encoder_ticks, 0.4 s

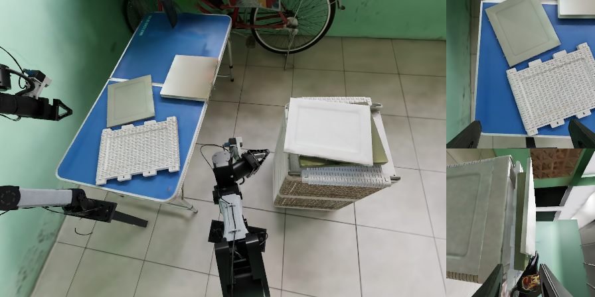R joints 20 58 14 23 65 -65, 271 -373 156, 68 -72 -16, 4 -18 98, 41. L joints 12 76 98 -84 7 10, 274 348 306, 48 -2 -88, 0 -100 2, 92. Camera -53 -341 864, 42 15 -90, 17 -98 -9
2277,2708,2203,2308,2789,1311,41,2182,2918,3167,1093,2126,2164,92

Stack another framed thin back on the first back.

2138,2804,2174,2525,2727,1141,43,2182,2918,3167,1093,2126,2164,92
